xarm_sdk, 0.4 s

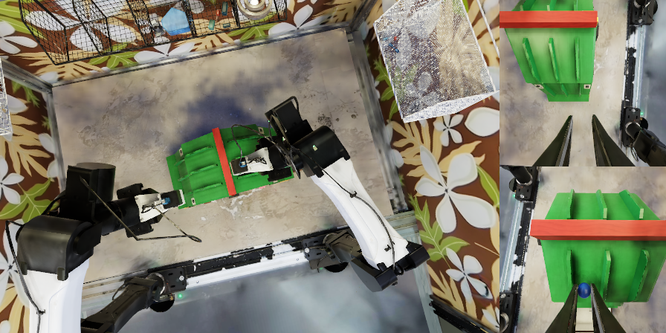R 297 -98 228, -2 54 -84, 100 5 1, 17. L 252 137 283, 3 -42 -90, -100 -6 -1, 27. Camera 248 -70 867, 8 -2 -100, -21 -98 0
right.set_servo_cartesian([297.3, -98.1, 228.0, 179.6, -32.8, 93.3])
right.set_gripper_position(152)
left.set_servo_cartesian([252.3, 137.0, 282.8, -179.5, -25.2, -86.9])
left.set_gripper_position(250)

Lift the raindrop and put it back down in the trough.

right.set_servo_cartesian([302.7, -95.6, 220.5, 180.4, -32.9, 92.6])
right.set_gripper_position(99)
left.set_servo_cartesian([252.1, 136.8, 282.9, -179.6, -25.2, -86.9])
left.set_gripper_position(256)
